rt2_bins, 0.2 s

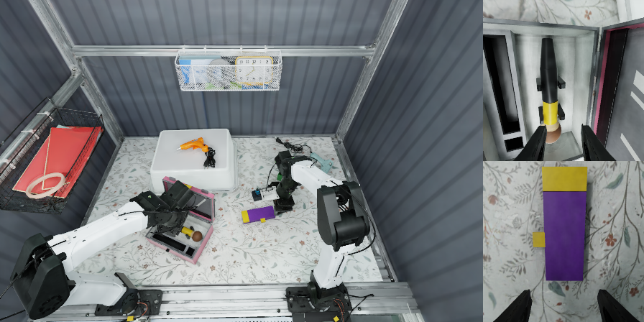R 308 -191 63, -5 25 -97, 99 17 -1, 64. L 231 161 100, 32 0 -95, 87 -40 29, 34. Camera -133 -60 867, 64 0 -77, -2 -100 -1

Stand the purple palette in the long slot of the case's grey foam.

0 128 128 126 128 128 128 72 128 128 128 128 128 128 162
